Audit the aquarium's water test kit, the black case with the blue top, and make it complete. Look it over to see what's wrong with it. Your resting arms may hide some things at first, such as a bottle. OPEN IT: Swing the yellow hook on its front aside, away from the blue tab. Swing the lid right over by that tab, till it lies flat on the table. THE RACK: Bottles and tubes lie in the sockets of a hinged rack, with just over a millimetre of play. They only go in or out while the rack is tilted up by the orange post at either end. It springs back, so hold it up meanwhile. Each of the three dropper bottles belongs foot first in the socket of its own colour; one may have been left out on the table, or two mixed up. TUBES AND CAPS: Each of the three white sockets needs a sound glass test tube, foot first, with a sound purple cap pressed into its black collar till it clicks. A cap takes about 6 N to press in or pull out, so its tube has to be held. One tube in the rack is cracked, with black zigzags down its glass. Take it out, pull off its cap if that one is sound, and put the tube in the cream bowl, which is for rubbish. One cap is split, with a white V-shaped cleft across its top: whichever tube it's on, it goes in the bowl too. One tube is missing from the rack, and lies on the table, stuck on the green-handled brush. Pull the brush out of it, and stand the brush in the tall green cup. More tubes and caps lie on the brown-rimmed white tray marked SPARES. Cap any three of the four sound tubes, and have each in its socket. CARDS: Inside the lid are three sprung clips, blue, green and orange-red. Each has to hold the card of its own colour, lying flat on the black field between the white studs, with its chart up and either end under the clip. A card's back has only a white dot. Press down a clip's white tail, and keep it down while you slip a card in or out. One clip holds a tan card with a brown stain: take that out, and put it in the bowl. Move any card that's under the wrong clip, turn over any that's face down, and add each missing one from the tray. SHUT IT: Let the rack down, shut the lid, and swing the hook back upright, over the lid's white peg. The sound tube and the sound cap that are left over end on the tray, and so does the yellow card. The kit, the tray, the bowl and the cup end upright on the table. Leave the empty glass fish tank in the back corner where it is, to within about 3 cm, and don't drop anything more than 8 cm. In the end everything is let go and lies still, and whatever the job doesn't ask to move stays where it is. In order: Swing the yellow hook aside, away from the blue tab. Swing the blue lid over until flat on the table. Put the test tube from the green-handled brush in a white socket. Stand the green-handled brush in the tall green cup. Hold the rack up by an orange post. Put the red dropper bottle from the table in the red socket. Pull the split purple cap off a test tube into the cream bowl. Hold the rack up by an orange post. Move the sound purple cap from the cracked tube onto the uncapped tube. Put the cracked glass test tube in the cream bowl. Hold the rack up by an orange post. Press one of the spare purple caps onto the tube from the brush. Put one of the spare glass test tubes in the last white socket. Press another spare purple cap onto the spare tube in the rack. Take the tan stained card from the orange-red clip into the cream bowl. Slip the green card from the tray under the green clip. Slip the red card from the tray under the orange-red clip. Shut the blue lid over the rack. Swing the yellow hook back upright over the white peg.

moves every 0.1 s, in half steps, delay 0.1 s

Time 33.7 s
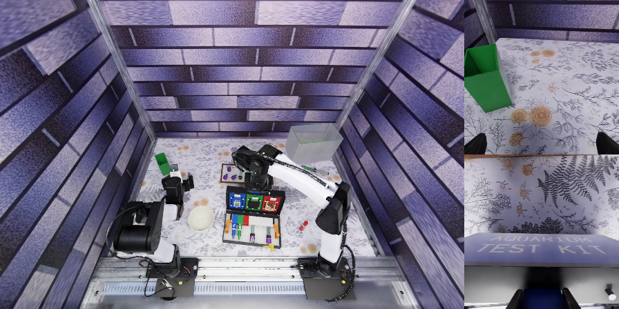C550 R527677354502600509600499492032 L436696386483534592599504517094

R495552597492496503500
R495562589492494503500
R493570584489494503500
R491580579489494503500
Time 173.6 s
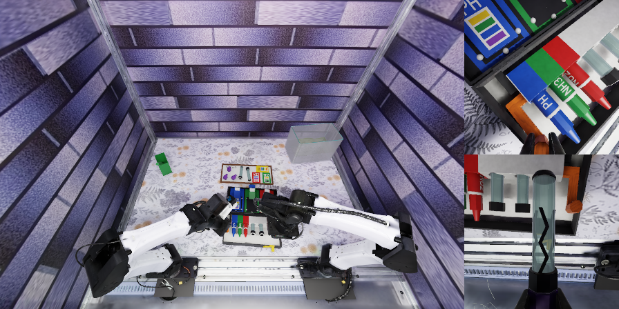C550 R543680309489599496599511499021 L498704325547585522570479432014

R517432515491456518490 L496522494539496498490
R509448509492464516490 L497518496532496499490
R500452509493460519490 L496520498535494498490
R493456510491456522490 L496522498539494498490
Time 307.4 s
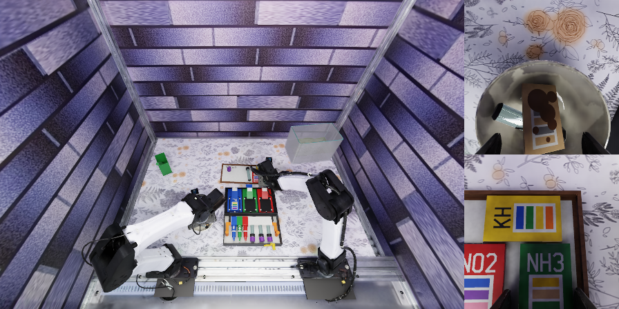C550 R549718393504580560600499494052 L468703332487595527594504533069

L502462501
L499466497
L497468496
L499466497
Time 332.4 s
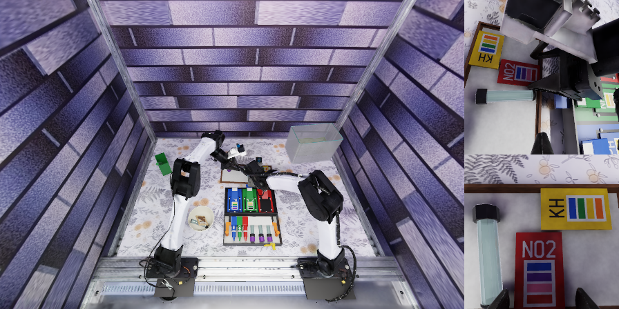C550 R536716391505580559600498494055 L512697392573565479498471404000

R500514513
R499510511
R500506509
R500502504
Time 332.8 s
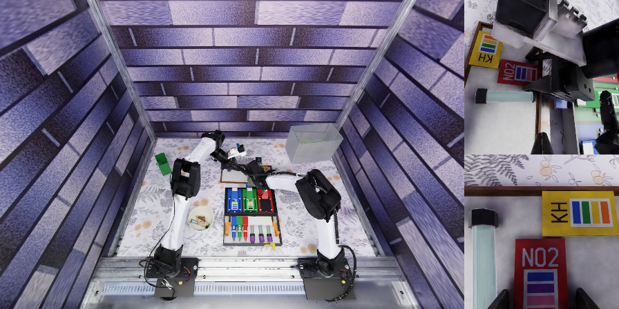C550 R536718393505580559600499494055 L512697392573565479498471404000

hold
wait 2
R500502500500500500492
R500502500500500500492
R501502498500500500484
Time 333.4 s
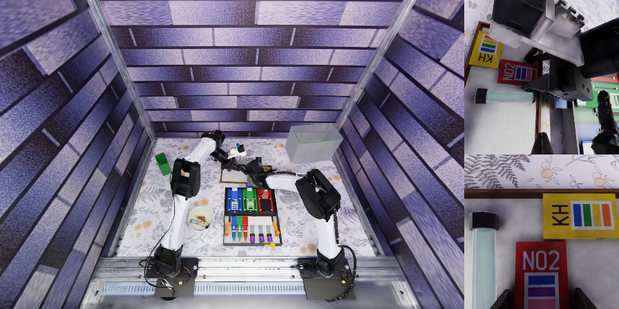C550 R536718393504580560600499494048 L512697392573565479498471404000

R501502498500500500485
R501502498500500500489
R501502498500500500490
R501502498500500500492
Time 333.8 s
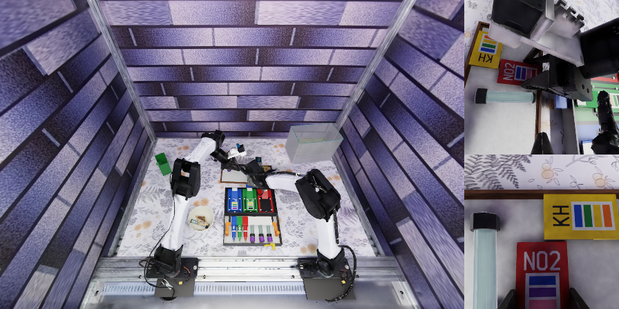C550 R535718393504580560600499494043 L512697392573565479498471404000

hold
R502502496
R502502496
R504488497
R502472496
R504442488
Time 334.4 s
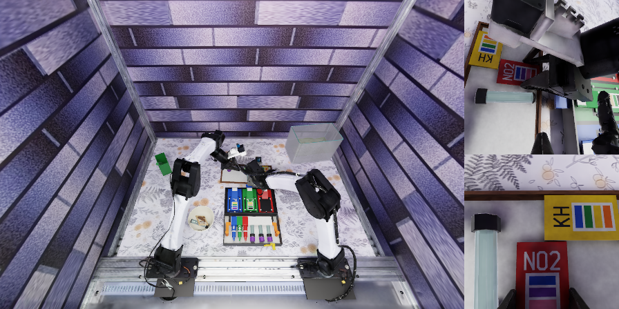C550 R535718393504580560600499494043 L512697392573565479498471404000

R506414480
R502412483
R504412462499498502490
R504420444
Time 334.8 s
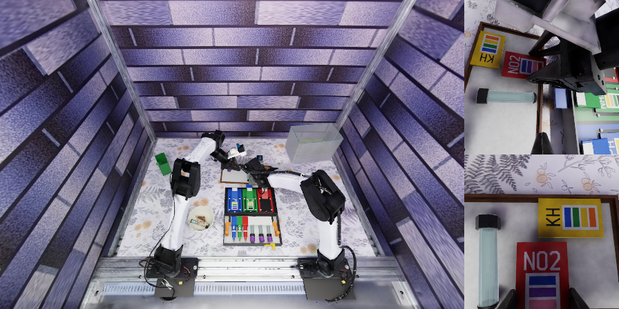C550 R537711391505581559600499494043 L512697392573565479498471404000

R508430423496498500490
R510442406495498502490
R512452403493500501490
R518462404493502501490
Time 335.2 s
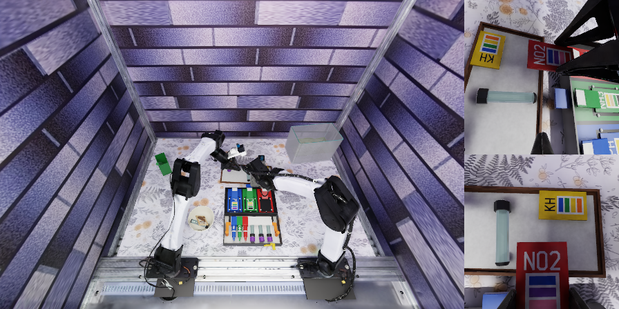C550 R537703380502582558600499497043 L512697392573565479498471404000

R518470404493502501490 L512502490
R520476400495502502490 L524504483
R521480403495502502490 L533506474
R520488404 L549500462
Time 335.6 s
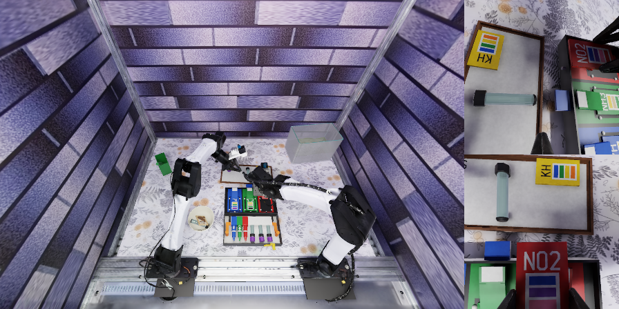C550 R539701365501584554600499499043 L515701390572565477498469405000

R521494407497504501490 L559486459
R521502410496504500490 L563474460508496497500
R523512424498506499490 L570468464513496496500
R523518442500508500490 L567472469513494497500
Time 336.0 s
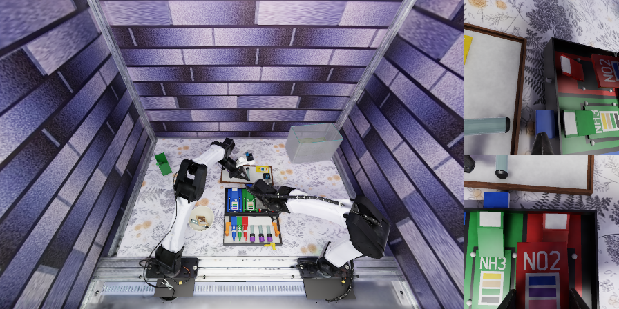C550 R540703352499586551600500502043 L525703381572564474496466406000

R521522455500508500490 L561478473513494497500
R515508474504508502490 L539480489512494499500
R506498492507506504490 L530480495512492499500
R502492505509506505490 L524478497511492501500
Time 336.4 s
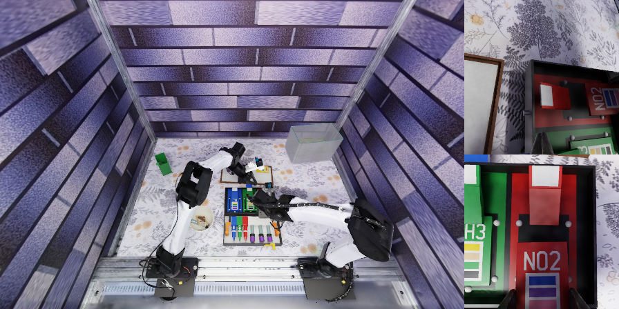C550 R543708345501588548600498500043 L535704375572563473495466406000

R500492509509504505490 L522480493511492501500
R502494510508504502490 L522478493511494501500
R505498507506504501490 L520476492511496501500
R508500506505504498490 L515474497511496501500
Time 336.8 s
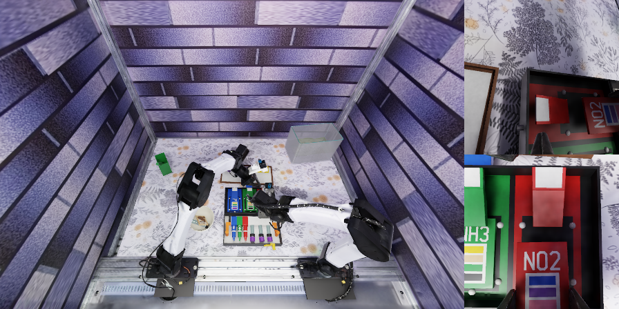C550 R541708346499587550600501500043 L538705373573564474497465406000

R509502505505504498490 L511476501511496501500
R509502505 L509476500511496501500
R510504507 L510478498511496501500
R510502507 L508478497511496501500
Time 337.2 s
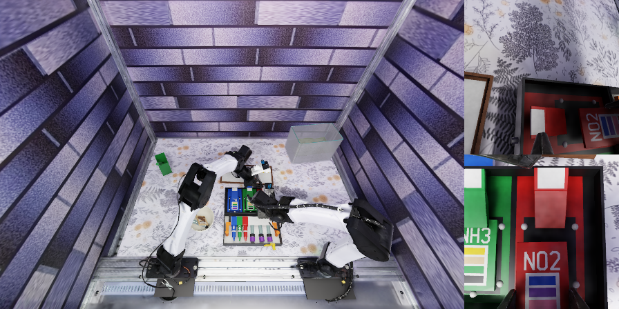C550 R541709346498587550600502500043 L541705372573564474497465406000

R511500505 L503478499511496501500
R512498504 L498474504513496500500
R510498503 L495472509513496500500
R512498504 L495472509513496500500
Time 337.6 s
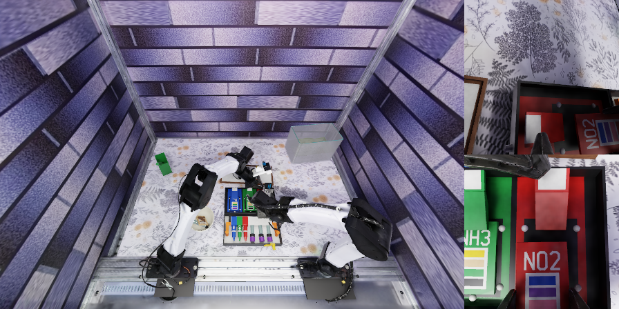C550 R541710347498586550600502500043 L542706371572564474497465406000

R512498504 L495472509512496499500
R511498501 L495472509512496499500
R508498502 L496474507512496499500
R506496501 L499484506507498499500
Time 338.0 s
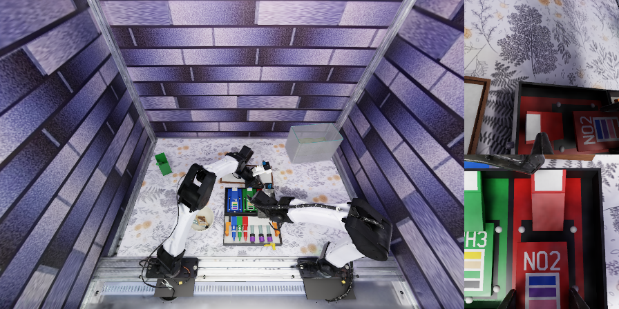C550 R542710347500586551600501499043 L541702371573564478498469405000

R504498500 L498498504
L497508501
L498510499
L498510499
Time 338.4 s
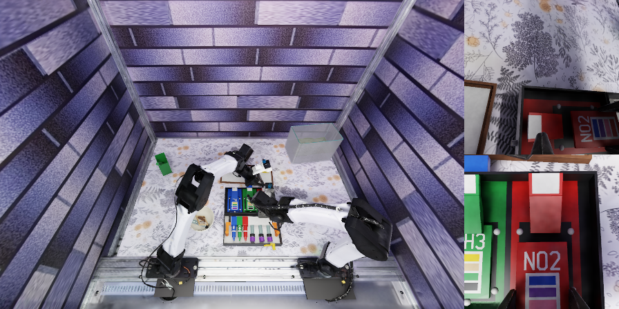C550 R542710347500586552600500499043 L541701372573565479499471404000

L498510499
L498508499
L499508497
L499508497
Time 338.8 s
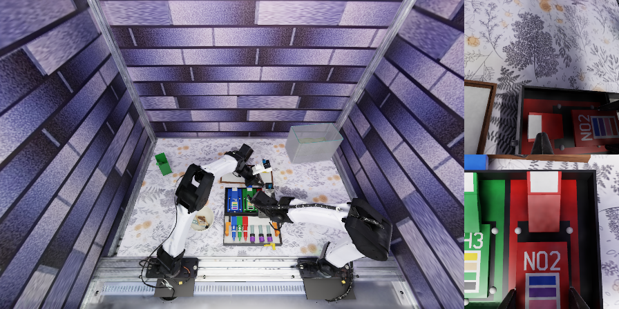C550 R543710347501586551600500499043 L541701372573565479499471404000

L499508497
L498508499
R499500502 L504514497
R500502504498500499490 L508518497
R501506507 L516528495
R501508507 L523538494
R497508505 L522544491
R495508502 L520544492
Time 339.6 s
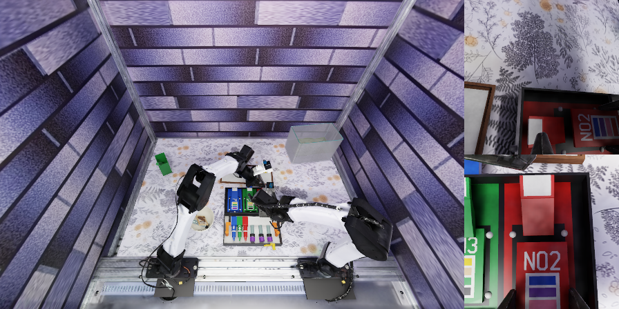C550 R544710348502586551600500497043 L543704371573565478498470405000

R493508501 L510540498
R493508501 L505536503
R493508501 L503534504
R493508501 L501534503
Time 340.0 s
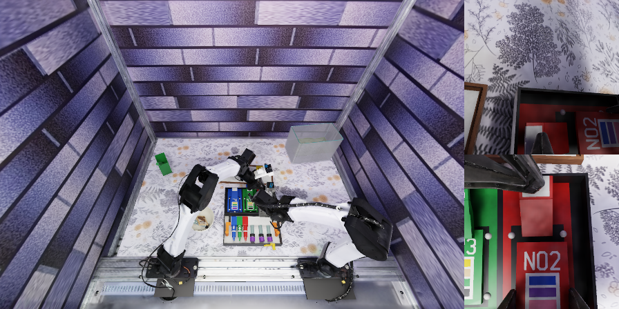C550 R544710348502586551600500497043 L544708370573564478498470405000

R493506501 L501532503
R496502500 L498538504
R496500500 L496542503
L495546502499498506500
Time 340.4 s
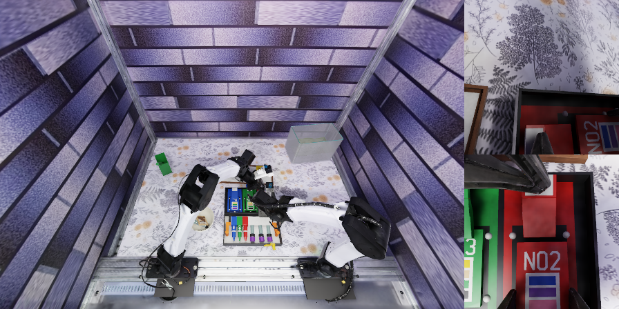C550 R543711349502586551600499498043 L545709370575563479497471404000

L496544500499498506500
L494542499496498507500
L494542499496498507500
L492540498495498509500
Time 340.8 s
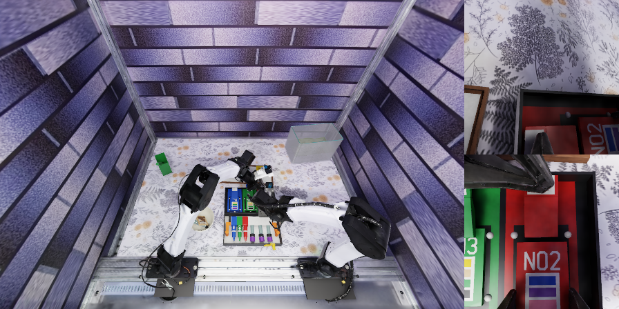C550 R543711348501586551600499498043 L545709371575563479497472404000

L492540498495498509500
L492540498495498509500
L492536498495498509500
L491530495496498507500
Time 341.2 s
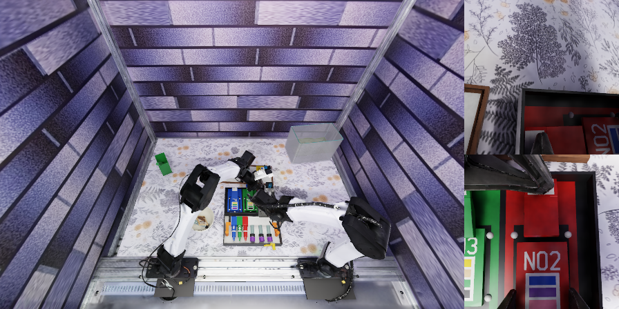C550 R543711348501586551600499498043 L545711371575563479497472404000

L491522495496498507500
L491520495496498507500
L492518494496498507500
L492518494496498507500
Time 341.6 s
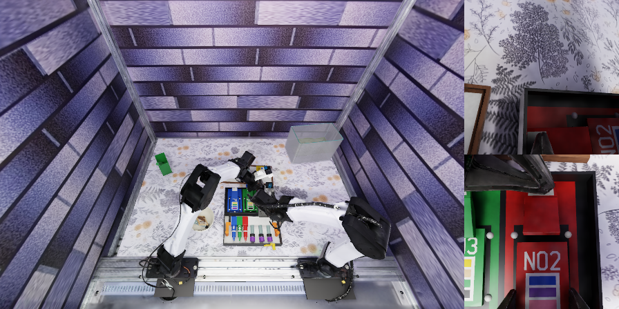C550 R543711348501586551600499498043 L545711371575563480497472404000

L492518494496498507500
L492516494496500507500
L492516494496500507500
L492516494496500507500
L492516494496498507500
L492516494496500507500
L492518494496500507500
R500500504 L492516494496500507500
R500500509 L492516494496498507500
R500502513 L492516494496500507500
R498502517 L492518494496500507500
R497500514 L492516494496500507500
R496496512 L492516494496500507500
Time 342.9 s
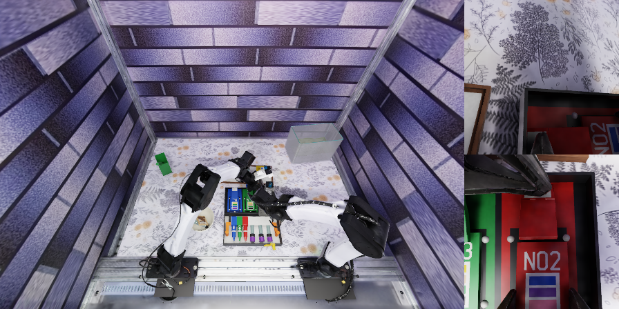C550 R544712350502587550600499497043 L545711371575563480497472404000

R495494509 L492516494496498507500
R495494509 L492516494496500507500
R494494508 L492516494496500507500
R495494509 L492518494496500507500
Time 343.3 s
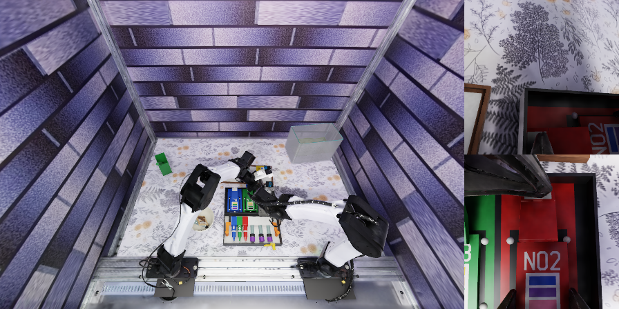C550 R543712350502587549600499498043 L545711371575563480497472404000

R496496507 L492516494496500507500
R498498504 L492516494496500507500
L492516494496500507500
L492516494496500507500
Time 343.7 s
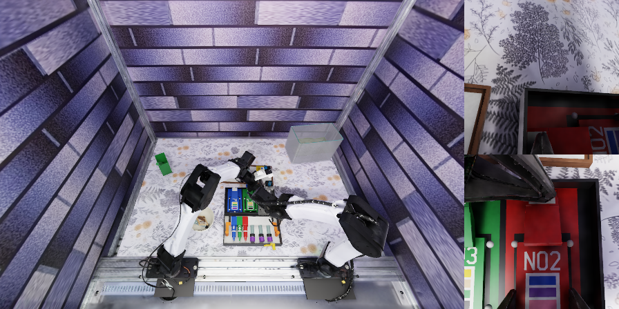C550 R543711351501586550600500498043 L545711371575563480497472404000

L492516494496498507500
L492516494496500507500
L492518494496500507500
R504506502 L492516494496500507500
R504510500 L492516494496500507500
R504510500 L492516494496500507500
R507510499 L492516494496500507500
R508510502 L492516494496500507500
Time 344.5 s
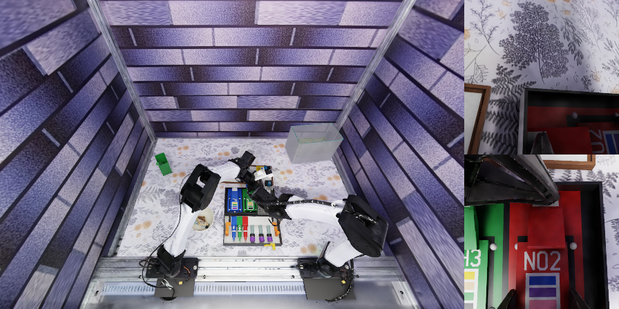C550 R542711351500586551600501499043 L545711371575563480497472404000

R510510507 L492516494496500507500
R510508507 L492516494496500507500
R509506505 L492516494496498507500
R504504502 L492516494496498507500
